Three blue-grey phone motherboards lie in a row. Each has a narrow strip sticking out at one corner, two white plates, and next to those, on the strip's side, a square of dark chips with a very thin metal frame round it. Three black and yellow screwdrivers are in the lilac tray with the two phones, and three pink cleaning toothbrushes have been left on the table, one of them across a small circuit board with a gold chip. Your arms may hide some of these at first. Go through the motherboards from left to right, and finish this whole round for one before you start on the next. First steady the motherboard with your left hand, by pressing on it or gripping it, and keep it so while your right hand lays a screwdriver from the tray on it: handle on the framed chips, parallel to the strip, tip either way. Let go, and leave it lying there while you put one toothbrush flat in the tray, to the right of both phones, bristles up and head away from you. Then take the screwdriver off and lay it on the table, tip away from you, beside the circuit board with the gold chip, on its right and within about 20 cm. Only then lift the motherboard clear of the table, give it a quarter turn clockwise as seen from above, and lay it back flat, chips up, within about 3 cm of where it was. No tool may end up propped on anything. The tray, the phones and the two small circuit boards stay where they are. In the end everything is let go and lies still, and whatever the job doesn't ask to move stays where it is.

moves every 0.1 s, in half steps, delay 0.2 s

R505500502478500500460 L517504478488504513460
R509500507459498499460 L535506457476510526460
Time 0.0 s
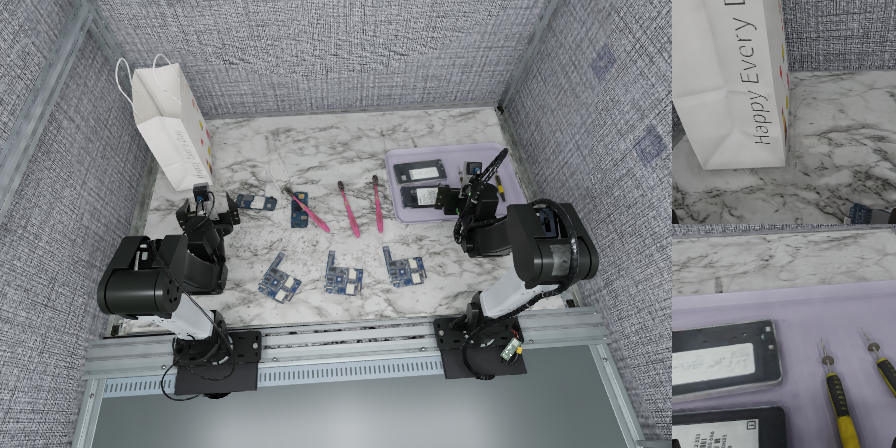C561 R581708393504541591600499496093 L412695381472517595596512526093

R516490513424496497460 L563512418457520551460
R521494511398494496480 L576526392440528568460
R522520490368492497489 L583558370422536583460
R521552460343488498500 L574592358408538595474
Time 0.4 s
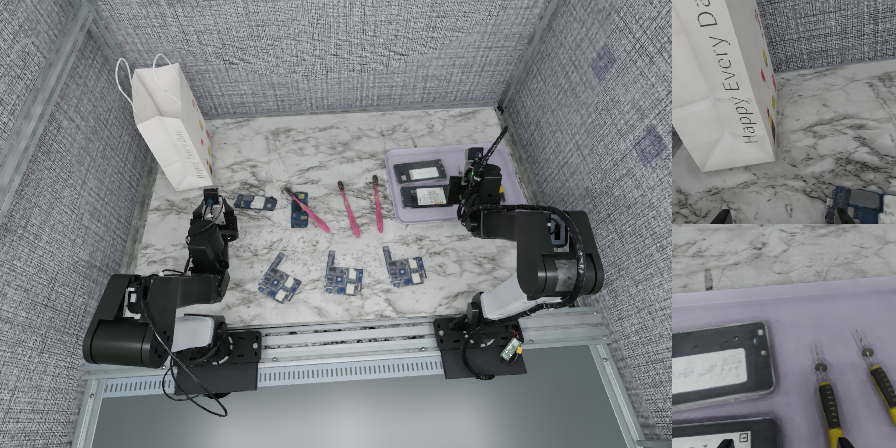C561 R583703399505555583600497496040 L421690375479518596596524517035

R525572441325488500500 L573606348401544606492
R528558434319486503500 L573592337405554611500
R536550437343488504500 L566568329420562610500
R542550435367490506500 L549554331432566607500
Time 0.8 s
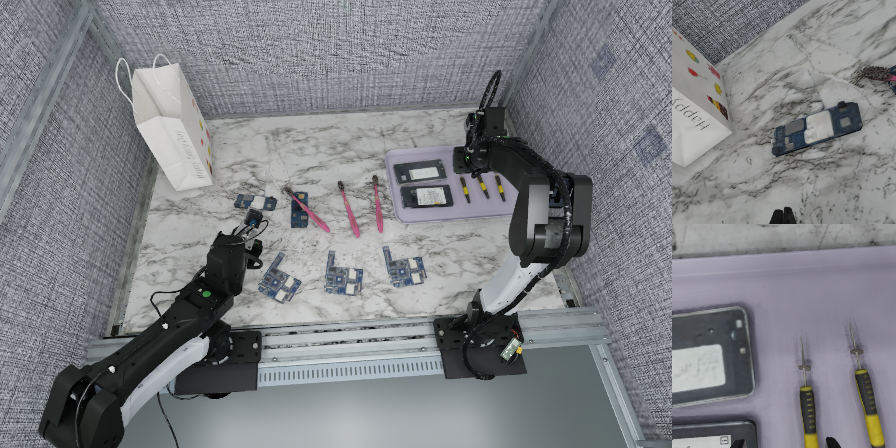C561 R587703408506588547600494500035 L442695359496540592581554480000

R531540420398492507500 L531552345447562597500
R516528402426494507500 L517548365461554583500
R498500398450494504500 L505540402478532555500
R494482434471496502500 L505532430489514532500
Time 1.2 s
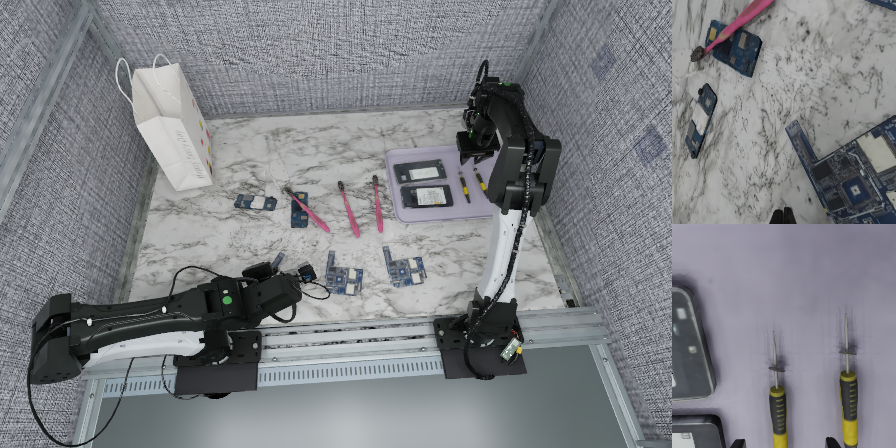C561 R593711411504600501600496505035 L463705332509570571527567431000

R495484459482496503500 L491520465495498515500
R498484471488498502500 L486506486498492505500
R497488475490498502500 L487494499500490500500
R497492482492498501500 L487494501501494502500
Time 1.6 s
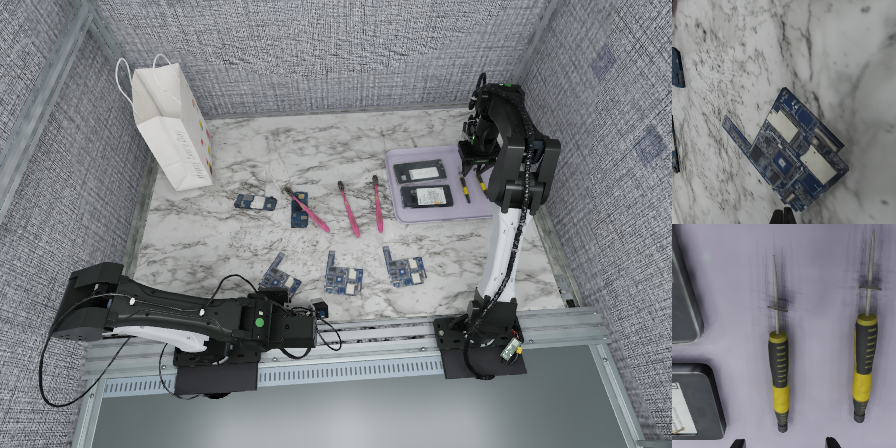C561 R593711403503599488600498507035 L467712320505576564504564424000

R498492488 L486494503501494504500
R500494496 L486492503502496506500
L488494502502496506500
L492496501
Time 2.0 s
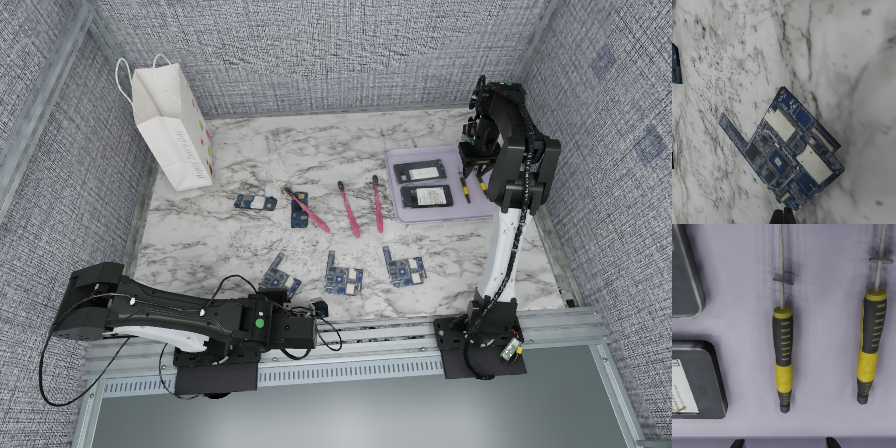C561 R593710401502599484600499508035 L466712319504577564507564423000

L494498502
L496500501
hold
hold
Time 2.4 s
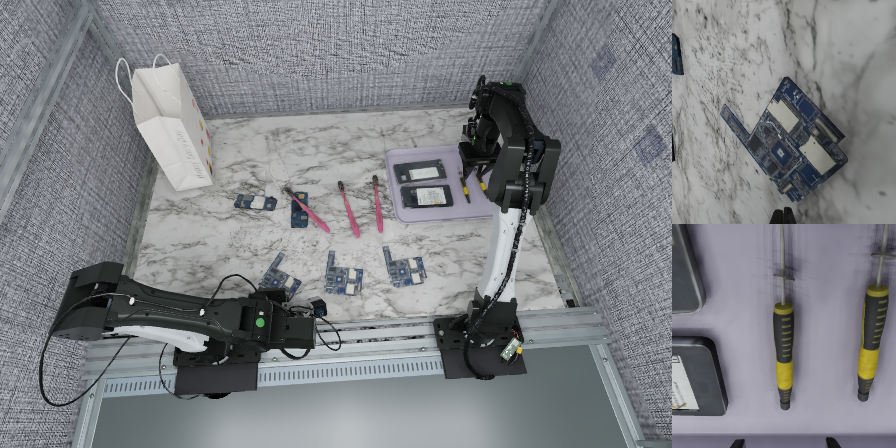C561 R593710400502599484600499508034 L465711319502577564508564423000

hold
hold
hold
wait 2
R501522515510498498500 L539516513497498480500
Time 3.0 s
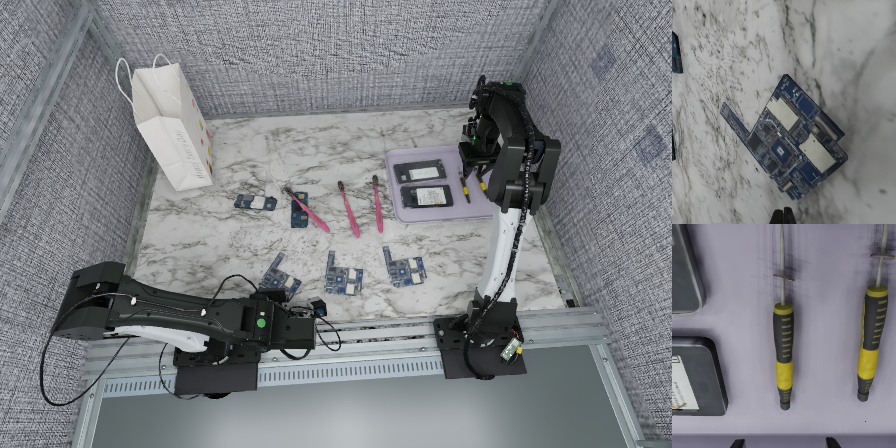C561 R593710401502599484600499508034 L465711319501576564507564424000

R503546525518496497500 L578536524494494462500
R502562510515496499500 L569558534493490464500
R501564497506496500500 L543576533493488477500
R500550496504498499500 L514572520492494490500
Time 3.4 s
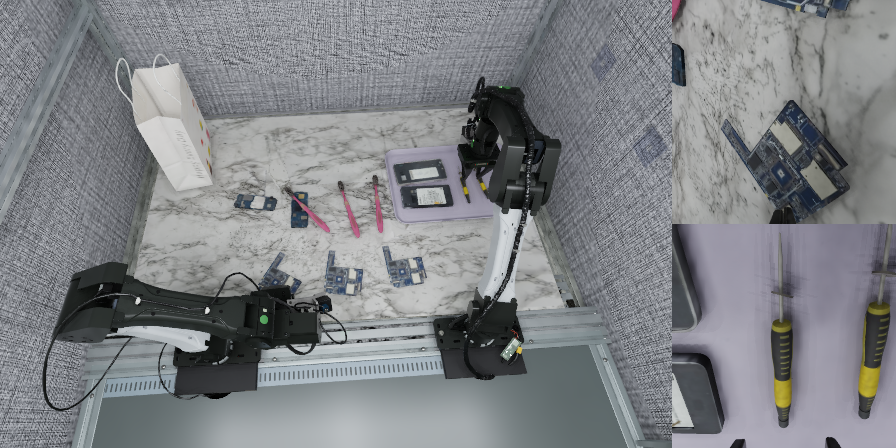C561 R593714401502599487600499509034 L470713322505576565515564424000

R500538494502498499500 L500564511493498498500
R501530491500500500500 L493550503494500500500
R500526489 L489542500493502503500
R499522487498500501500 L484534498491502505500
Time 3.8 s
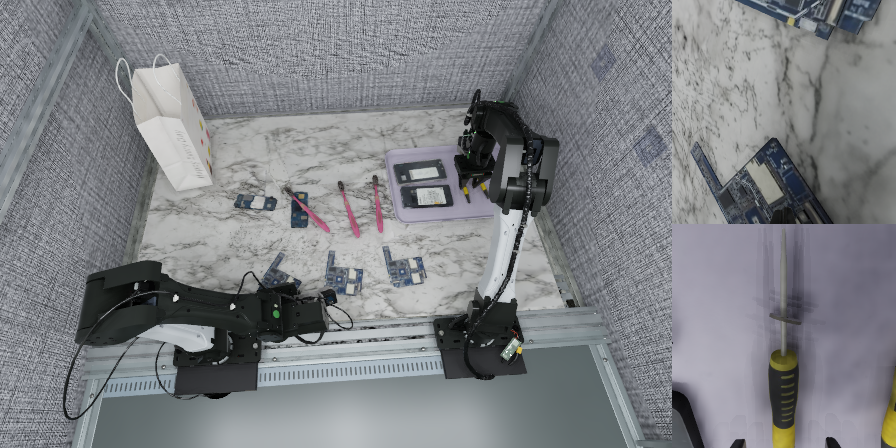C561 R593722400502599487600499510034 L470723326503576565521563425000

R498520488 L479530495492500507500
R499514487496500500500 L483526494492502507500
R499514487 L485522493493502505500
R499512487 L487518494493502503500
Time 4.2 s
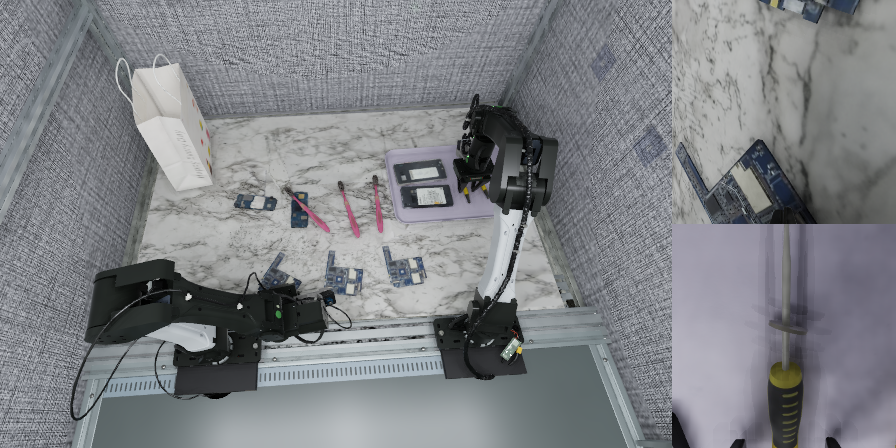C561 R593725399502599487600499510034 L469726327502577564520563425000

R499512487 L489516493493502503500
R499512485 L489516493493502503500
R499512485 L489516493493502503500
R499510487 L490514495494502502500
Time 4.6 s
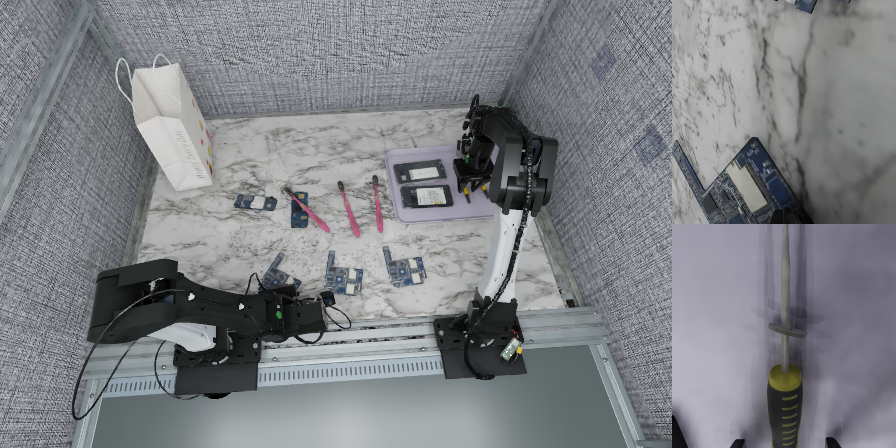C561 R593725399502599487600499510034 L469727327501577564519563425000

R500508489 L489514493494500502500
R500508489 L489512493494500502500
R500508489 L491512493493500503500
R500508489 L491512493493500503500
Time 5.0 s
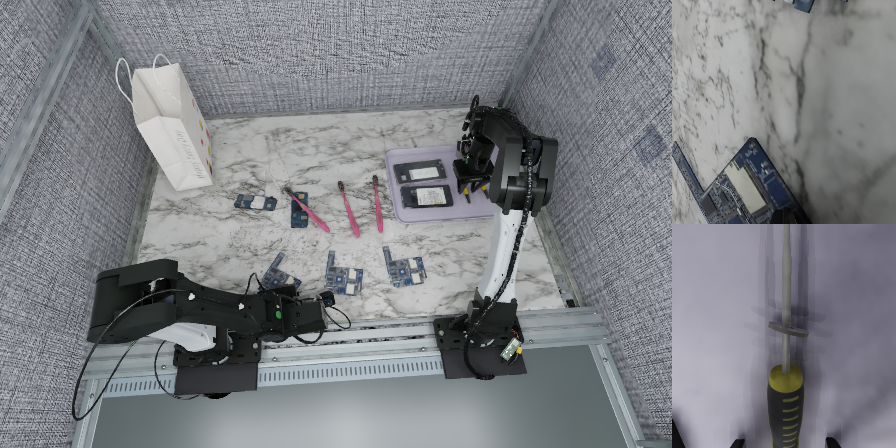C561 R593725399503599487600499510034 L469727327501577564519563425000

R498506490 L491512493493500503500
R498506490494500500500 L491512493493500503500
R498506490494500500466 L490512491494500502500
R500506489494500500466 L490512491494500502500
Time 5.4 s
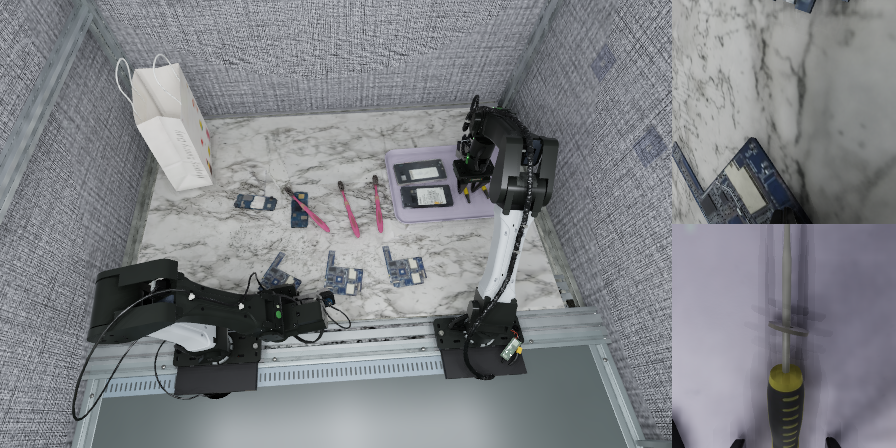C561 R593725399503599488600499510034 L469727327501577564519563425000

R500506496496500501486 L490512491493500503500
R499506498498500501493 L490512491493500503500
R499506498498500501493 L490512491493500503500
R499506498498500501493 L490512491493500503500
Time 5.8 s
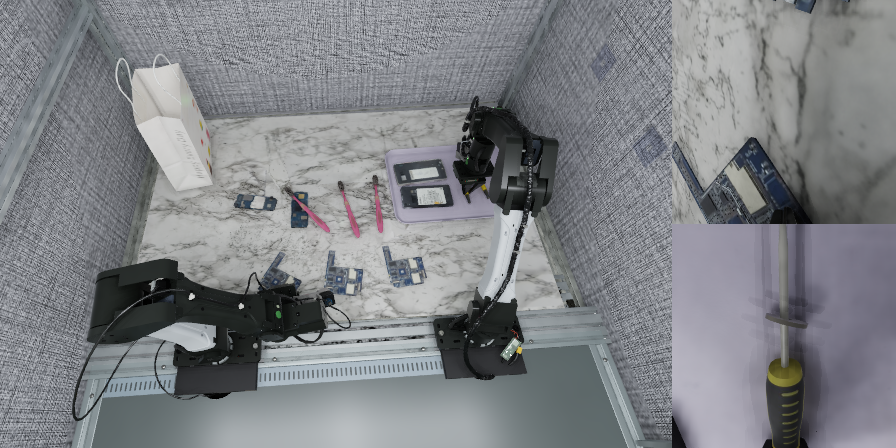C561 R592725398503599486600499510008 L469727327501577564519563425000

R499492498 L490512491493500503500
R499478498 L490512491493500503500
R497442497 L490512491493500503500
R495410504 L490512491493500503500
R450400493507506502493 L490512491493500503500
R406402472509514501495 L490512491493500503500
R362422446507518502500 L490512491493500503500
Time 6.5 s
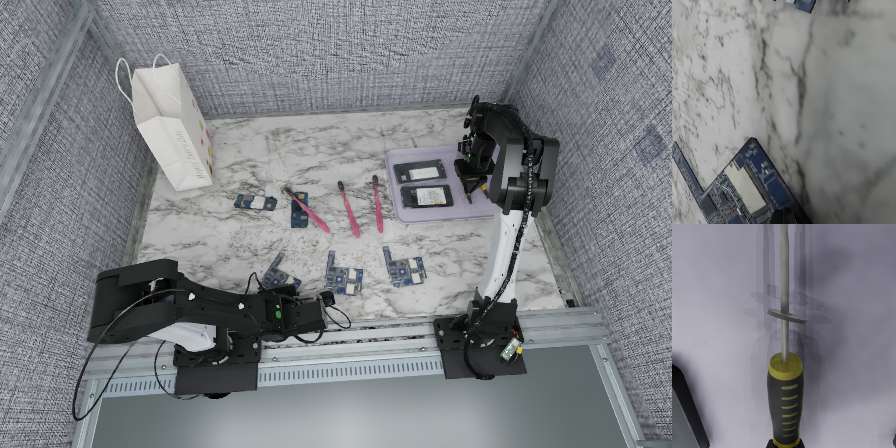C561 R592721396502598481600499510003 L469727327501577564519563425000

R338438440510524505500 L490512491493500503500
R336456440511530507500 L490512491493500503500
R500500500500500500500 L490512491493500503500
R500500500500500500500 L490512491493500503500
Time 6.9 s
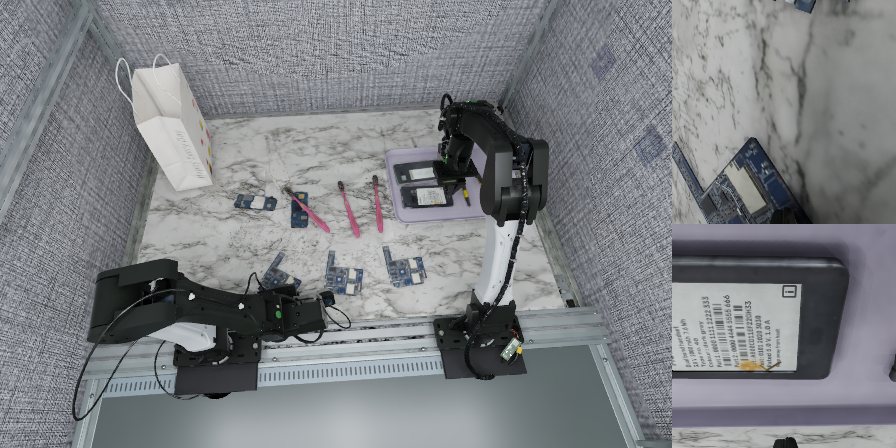C561 R572712385504598479600497508000 L469727327501577564519563425000

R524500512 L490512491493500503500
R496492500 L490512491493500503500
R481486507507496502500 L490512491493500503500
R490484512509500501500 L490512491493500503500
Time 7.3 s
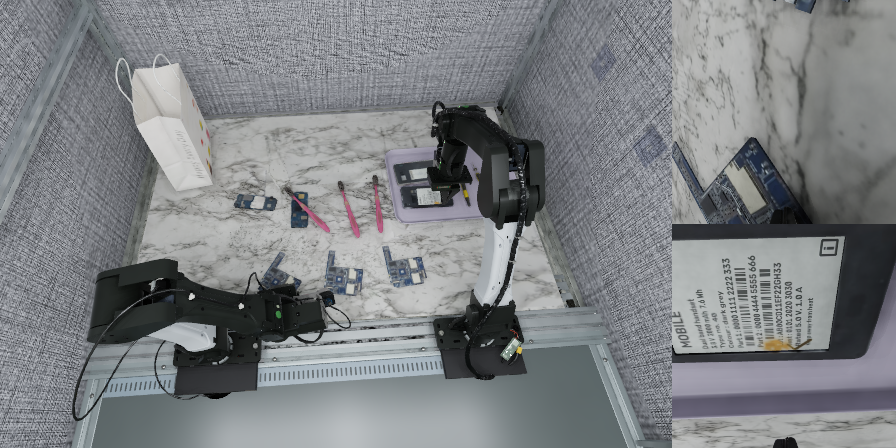C561 R570714381505597475600497506000 L469727327501577564519563425000

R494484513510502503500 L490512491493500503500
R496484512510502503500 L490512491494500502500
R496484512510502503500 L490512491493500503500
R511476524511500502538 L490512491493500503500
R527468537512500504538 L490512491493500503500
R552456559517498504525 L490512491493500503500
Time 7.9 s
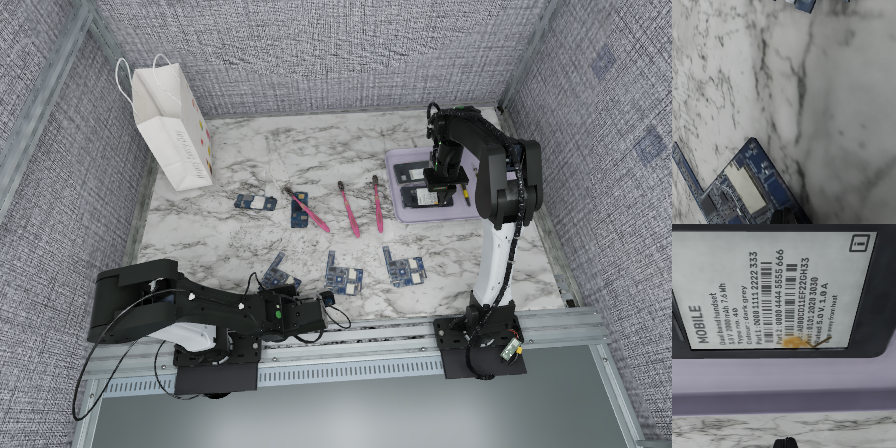C561 R569714381505597475600497508006 L469727327501577564519563425000

R577446573517496504500 L490512491493500503500
R591460577512494504500 L490512491493500503500
R592482574507490502500 L490512491493500503500
R573518551496488501500 L490512491493500503500
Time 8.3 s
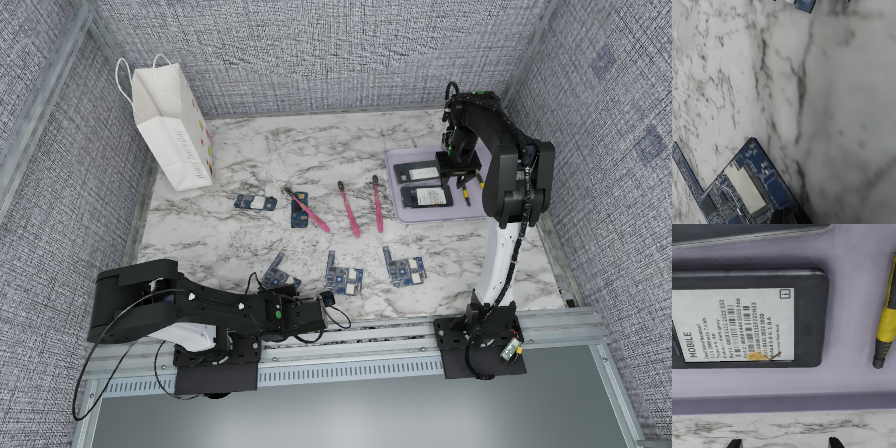C561 R577705392502599487600498505037 L469727327501577564519563425000

R553536533492488501500 L490512491493500503500
R527534513492490501500 L490512491493500503500
R511524507494492500500 L490512491493500503500
R505514502496492501500 L490512491493500503500
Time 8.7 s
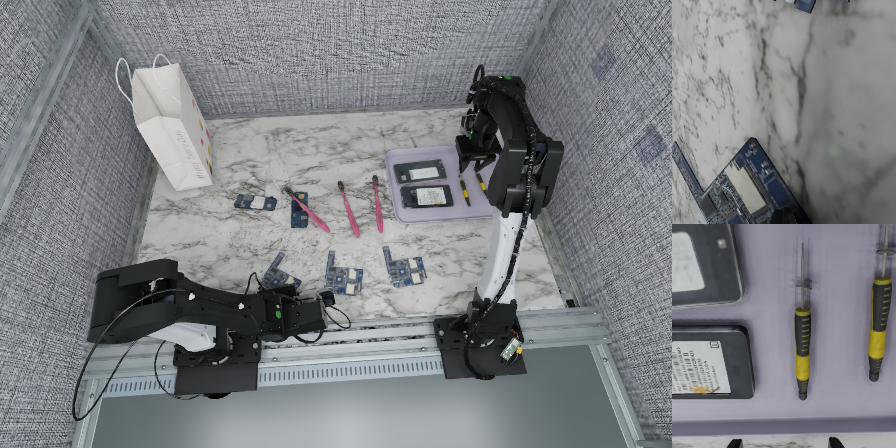C561 R589704401502599490600499506037 L469727327501577564519563425000

R506512504498494501500 L490512491493500503500
R504514505 L490512491493500503500
R504514505 L490512491493500503500
R504514505 L490512491493500503500
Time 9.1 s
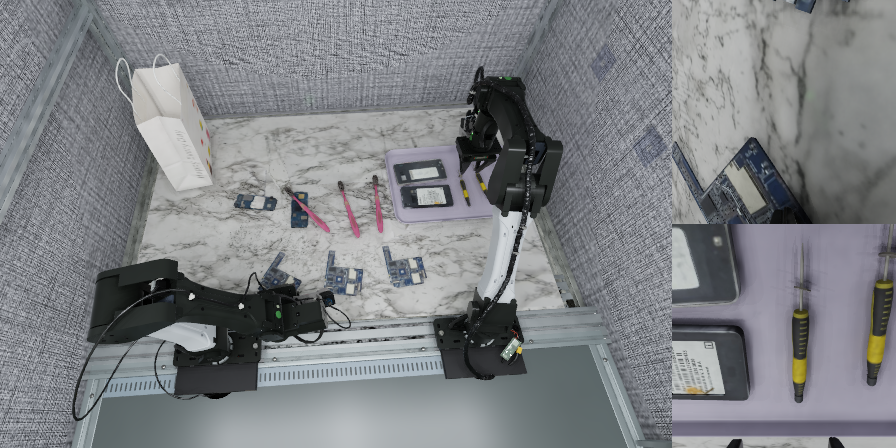C561 R589705401502599489600499508037 L469727327501577564519563425000

R504512505 L490512491493500503500
R504506505 L490512491493500503500
R502500506 L490512491493500503500
R502498506 L490512491493500503500
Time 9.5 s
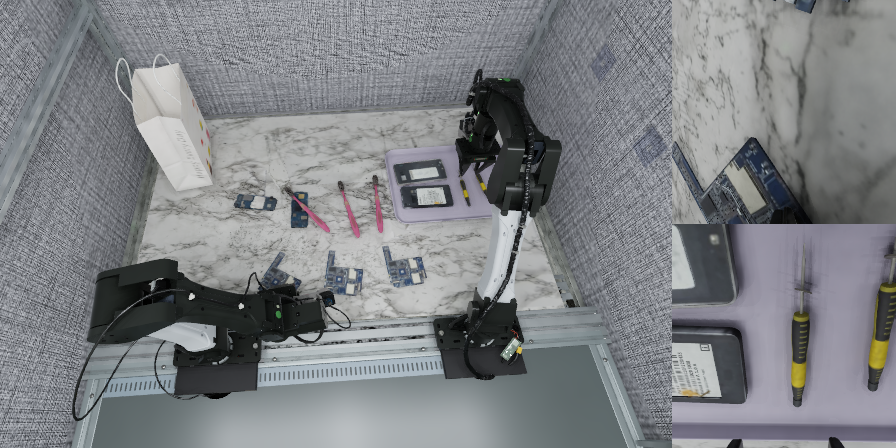C561 R589706401501599487600500510037 L469727327501577564519563425000

L490512491493500503500
L490512491493500503500
L490512491493500503500
R508526510503500497500 L490512491493500503500
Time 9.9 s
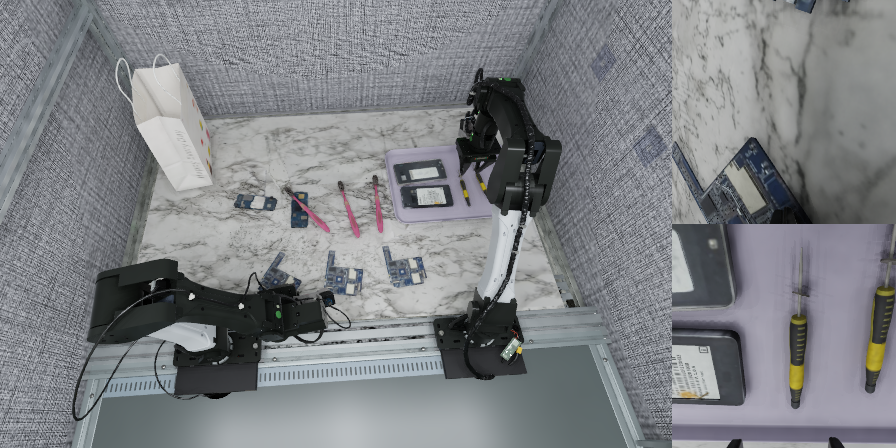C561 R589706401502599488600500510037 L469727327501577564519563425000

R518552519509498495500 L490512491493500503500
R518576508505498496500 L490512491493500503500
R515588494499500496500 L490512491493500503500
R509572490497500499500 L490512491493500503500
R503558490496500500500 L490512491493500503500
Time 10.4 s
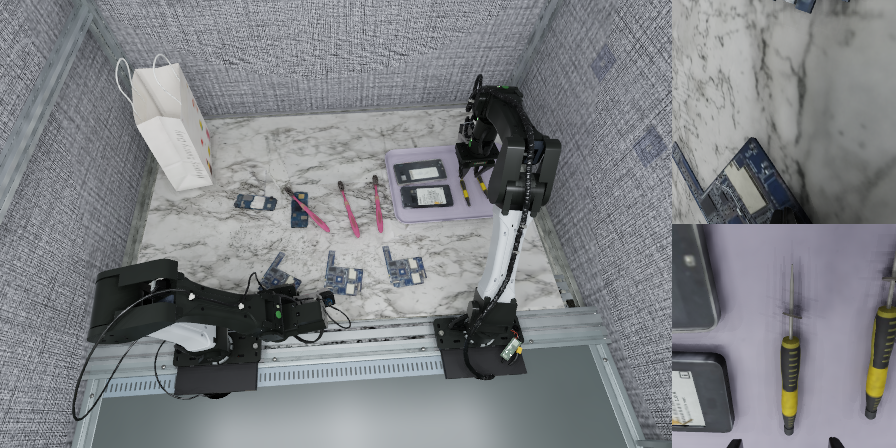C561 R591713402502599489600499510037 L469727327501577564519563425000

R500544489 L490512491493500503500
R499536487496500500500 L490512491493500503500
R499530485 L490512491493500503500
R499524485 L490512491493500503500
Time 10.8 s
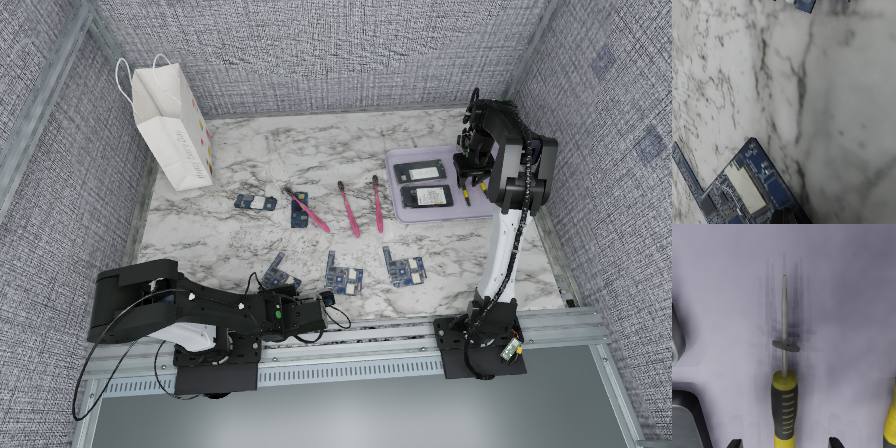C561 R592722401503599488600499510037 L469727327501577564519563425000

R500520483494500500500 L490512491493500503500
R499518481492500501500 L490512491493500503500
R499512485494500500500 L490512491493500503500
R499512485 L490512491493500503500
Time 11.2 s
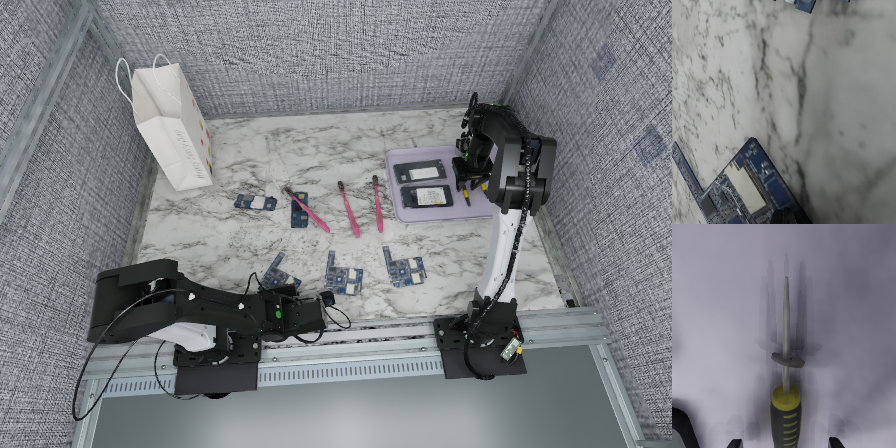C561 R592724400502599487600499510037 L469727327501577564519563425000

R499510487 L490512491493500503500
R499508487 L490512491493500503500
R499508487 L490512491494500502500
R499508485 L490512491493500503500
R499508487 L490512491493500503500
R498506490 L490512491493500503500
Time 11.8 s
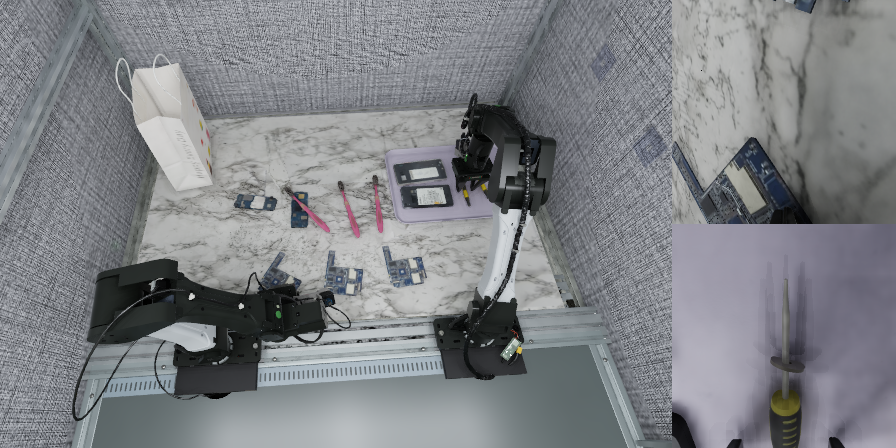C561 R592725400502599486600499510037 L469727327501577564519563425000

R500502496 L490512491493500503500
R500504496 L490512491493500503500
R500502496498500501463 L490512491493500503500
R500502496498500501463 L490512491493500503500
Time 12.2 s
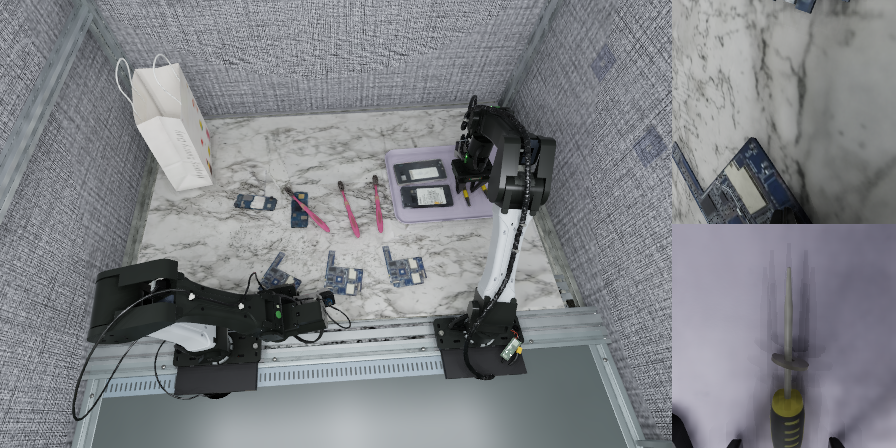C561 R592725399502599485600499510037 L469727327501577564519563425000

R499504496498500501484 L490512491493500503500
R499502496498500501493 L490512491493500503500
R499502496498500501493 L490512491493500503500
R499502496498500501493 L490512491493500503500
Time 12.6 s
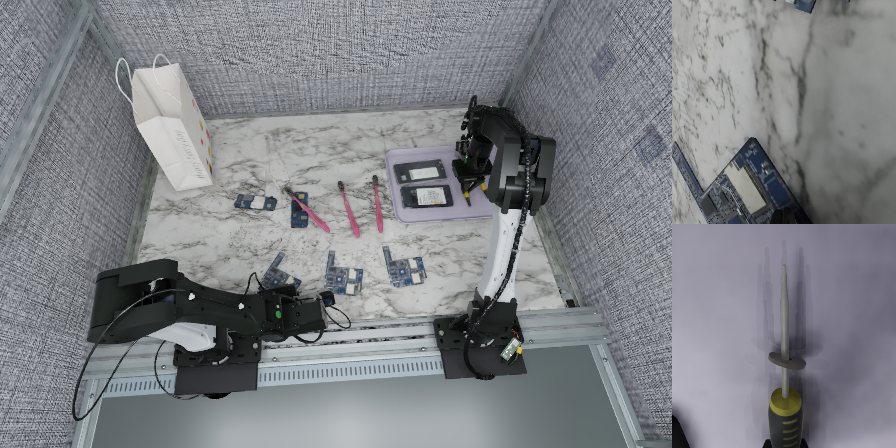C561 R592725399503599485599499510008 L469727327501577564519563425000

R499502496 L490512491493500503500
R499502496 L490512491493500503500
R499502496 L490512491493500503500
L490512491493500503500
R499502496 L490512491493500503500
R499502496 L490512491493500503500
R499502496 L490512491493500503500
R499502496 L490512491493500503500
R499488496 L490512491493500503500
R499474496 L490512491493500503500
R496442495 L490512491493500503500
R493408498 L490512491493500503500
R449396489506508500493 L490512491493500503500
R403398471509514501493 L490512491493500503500
R359416445507520502493 L490512491493500503500
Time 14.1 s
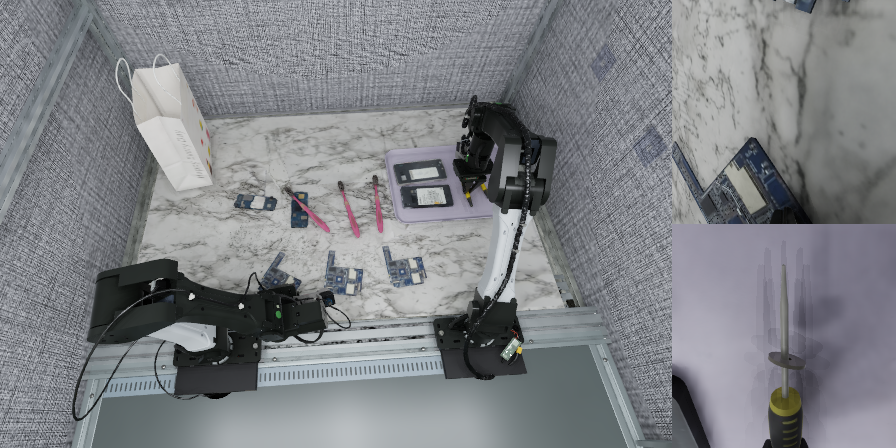C561 R592723396502598481600499510008 L469727327501577564519563425000

R333430437510524503493 L490512491493500503500
R332444440512530504493 L490512491493500503500
R338456446515534505493 L490512491493500503500
R339460454517538506493 L490512491493500503500
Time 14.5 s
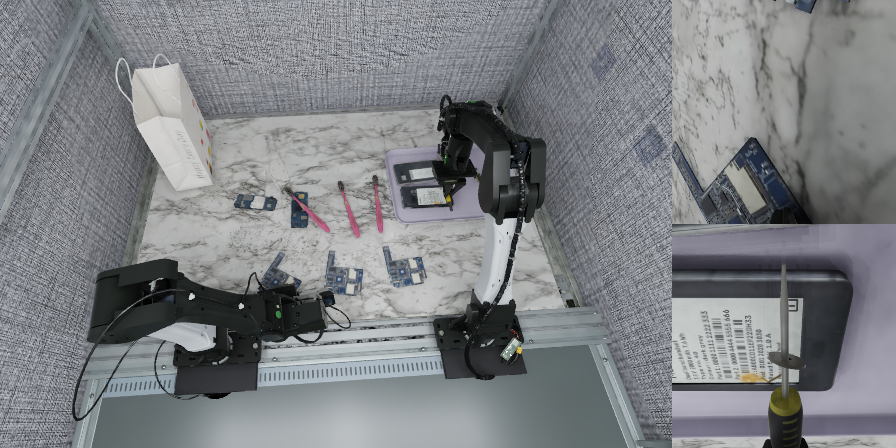C561 R571714386503597478600498506008 L469727327501577564519563425000

R338460457518540508493 L490512491493500503500
R334458456518540508493 L490512491493500503500
R332458453517540511493 L490512491493500503500
R331460451515542511493 L490512491493500503500
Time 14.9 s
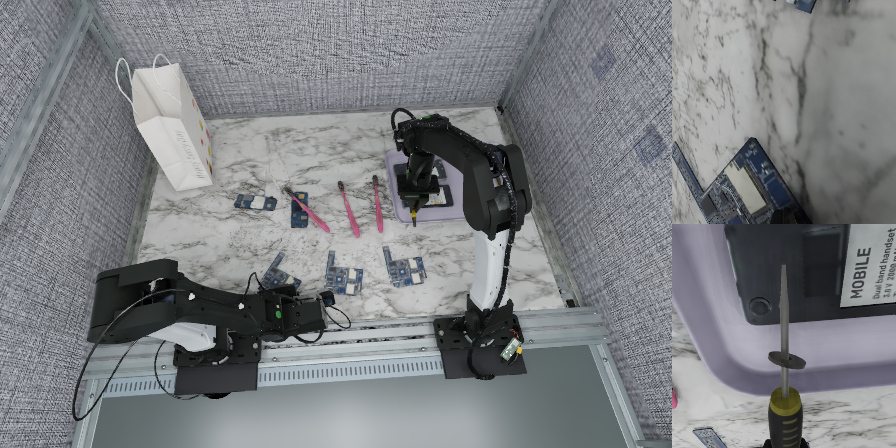C561 R546713374503597478600496496008 L469727327501577564519563425000

R331458449515542511493 L490512491493500503500
R330456451516542513493 L490512491493500503500
R325456455514542514493 L490512491493500503500
R322464454512542515493 L490512491493500503500
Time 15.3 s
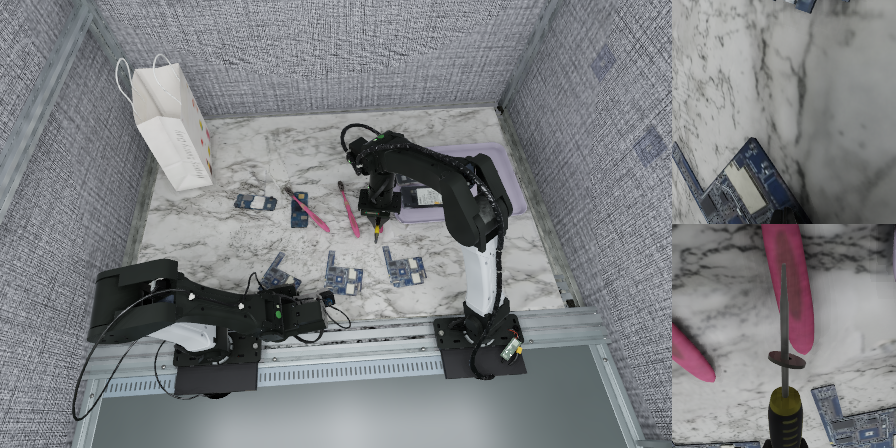C561 R522712361501598480599496485008 L469727327501577564519563425000

R324474449507542512493 L490512491493500503500
R327476444506540511493 L490512491493500503500
R327472444507540512493 L490512491493500503500
R332474442504538511493 L490512491493500503500
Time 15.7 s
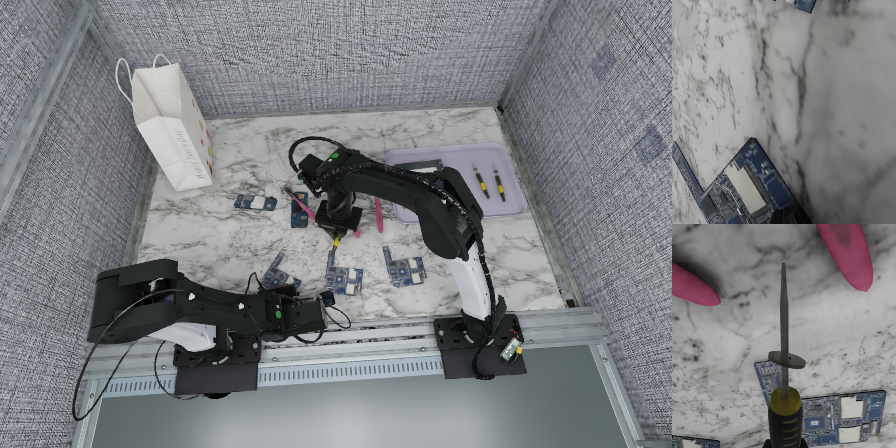C561 R495710351497599485596499472008 L469727327501577564519563425000

R342478440504536509493 L490512491493500503500
R376490451503530507493 L490512491493500503500
R410500461501524504493 L490512491493500503500
R456494480501518502493 L490512491493500503500
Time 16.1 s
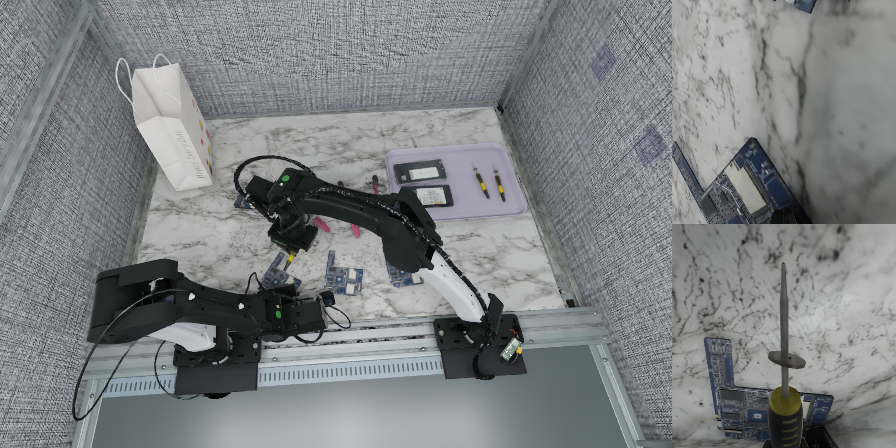C561 R471711343492599488592503461008 L469727327501577564519563425000

R475480497502514506493 L490512491493500503500
R489470504503510507493 L490512491493500503500
R487466505504506509493 L490512491493500503500
R487466505505506509493 L490512491493500503500
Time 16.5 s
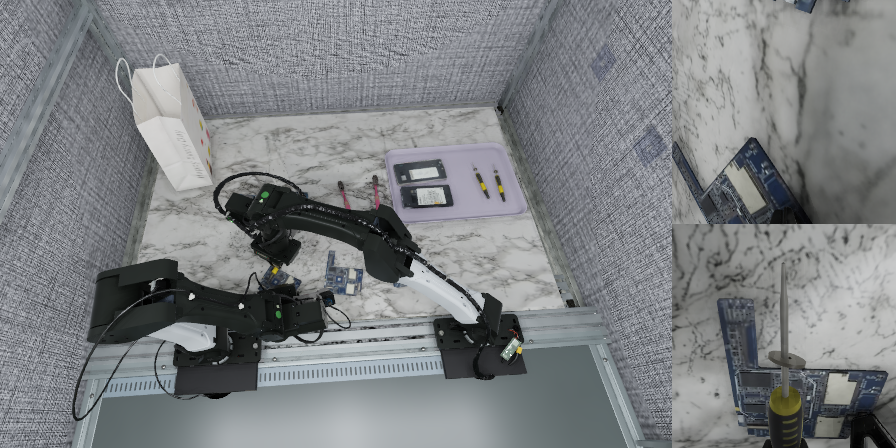C561 R461715336493599487589501455008 L469727327501577564519563425000

R485466506505504509493 L490512491493500503500
R486466508506504511493 L490512491493500503500
R488470507505502509493 L490512491493500503500
R493478503505500507493 L490512491493500503500
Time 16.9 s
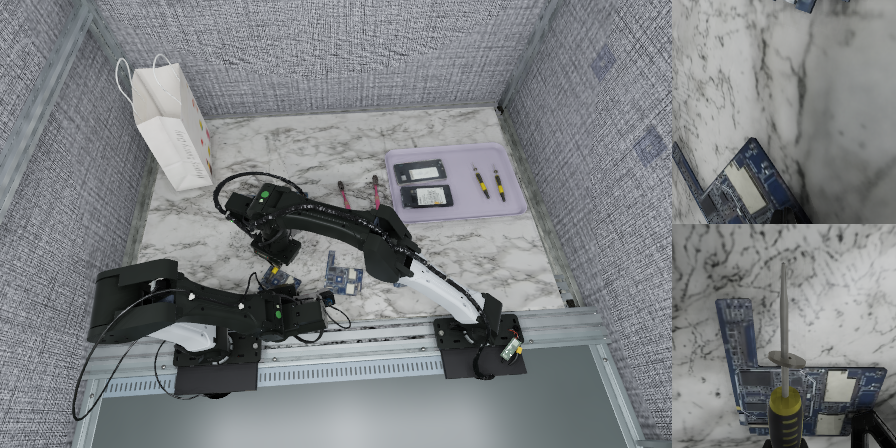C561 R461714336492599487588501453008 L469727327501577564519563425000

R493478503504500505493 L490512491493500503500
R495478504502500506493 L490512491493500503500
R495482504 L490512491493500503500
R498490501 L490512491493500503500
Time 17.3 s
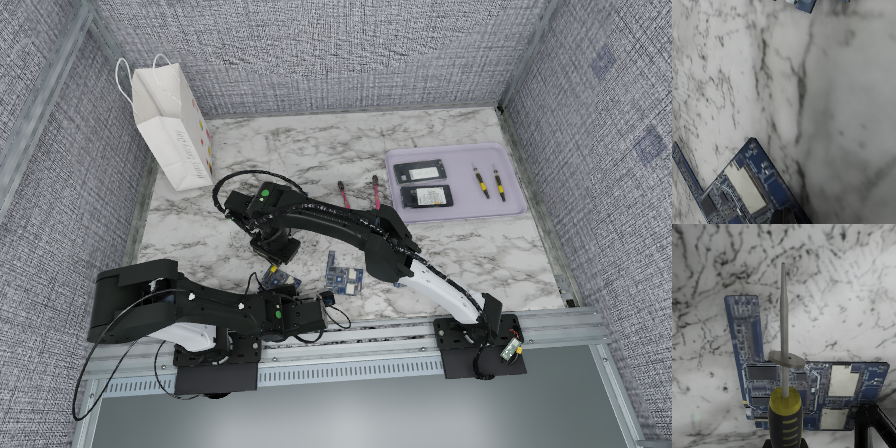C561 R460713336491599488588502452008 L469727327501577564519563425000

R499496498 L490512491493500503500
L490512491493500503500
L490512491493500503500
L490512491493500503500
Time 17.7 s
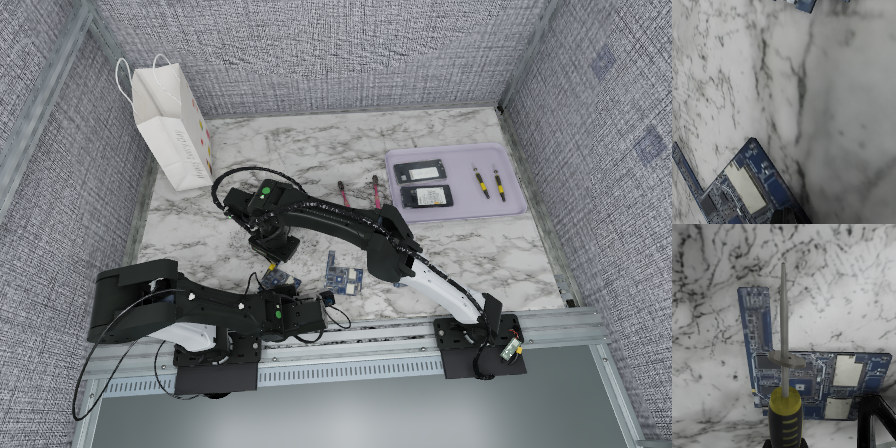C561 R460711337489599489588504452008 L469727327501577564519563425000

R491526493499498498493 L490512491493500503500
R482550486499496496493 L490512491493500503500
R484570487498496494493 L490512491493500503500
R488588485496496491493 L490512491493500503500
R500596483494498485493 L490512491493500503500
R511596485494498479493 L490512491493500503500
R510586488495498481493 L490512491493500503500
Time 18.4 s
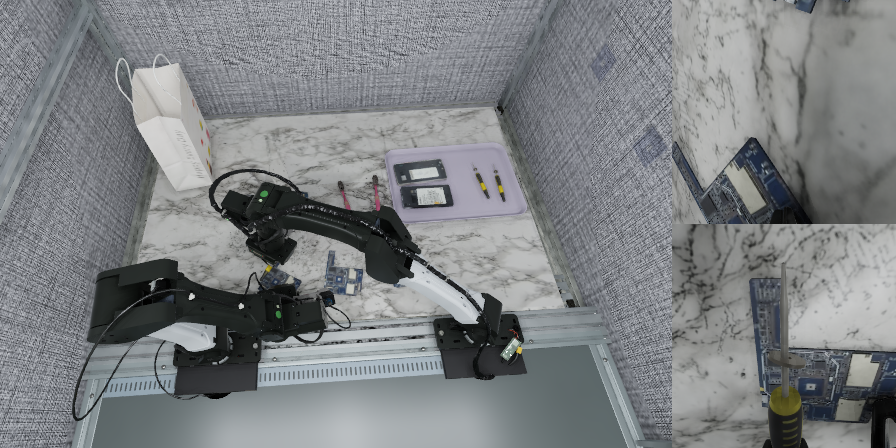C561 R457712336487599489588506453008 L469727327501577564519563425000

R507572491496498484493 L490512491493500503500
R505556492496500489493 L490512491493500503500
R506544493496500491493 L490512491493500503500
R506542493496500491493 L490512491493500503500
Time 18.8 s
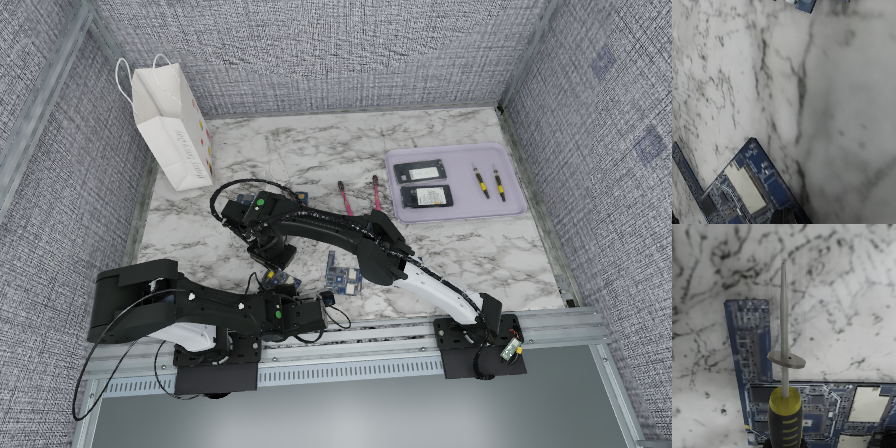C561 R458720335492599487589501454008 L469727327501577564519563425000

R506542493496500491493 L490512491493500503500
R506542493496500491493 L490512491493500503500
R508544493496500489493 L490512491493500503500
R510540492496500489493 L490512491493500503500
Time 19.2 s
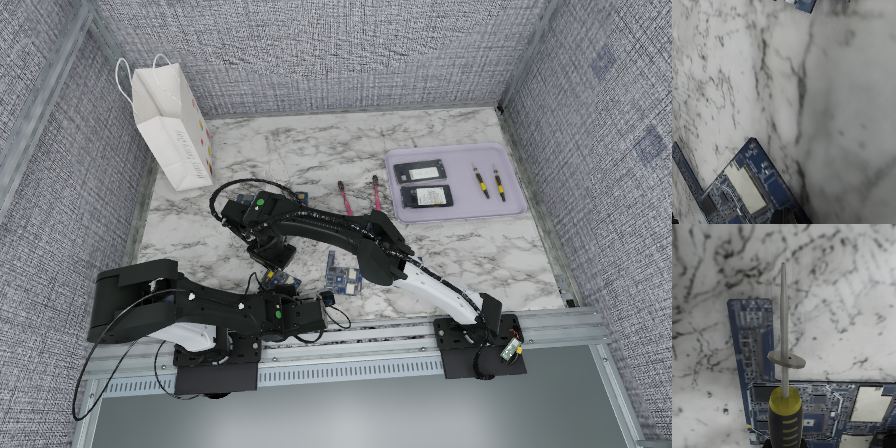C561 R457720335492599488589502454008 L469727327501577564519563425000

R508526493497500493493 L490512491493500503500
R506506493 L490512491493500503500
R503496497 L490512491493500503500
R503496497 L490512491493500503500
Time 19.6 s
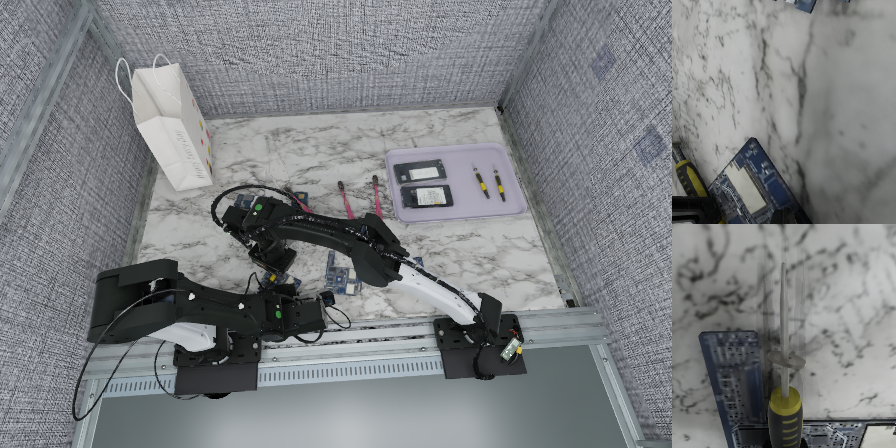C561 R458726335496599486588497453008 L469727327501577564519563425000

R503498497 L490512491493500503500
R503498497 L490512491493500503500
R501498497 L490512491493500503500
R501498497 L490512491493500503500
R501498497 L490512491493500503500
